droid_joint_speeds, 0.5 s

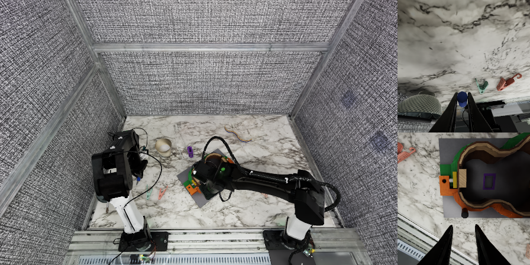R joints 63 102 78 -51 6 25, 186 29 98, 21 16 -96, 60 -80 -1, 36. L joints 12 109 77 -73 -2 22, 276 368 61, -26 -2 -97, -18 -98 7, 16. Camera -127 75 880, 64 -1 -77, -1 -100 0

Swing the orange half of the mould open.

[0.00, 0.00, 0.00, 0.01, 0.00, 0.00, 0.61, 0.00, 0.07, -0.05, 0.10, -0.02, -0.01, 1.00]
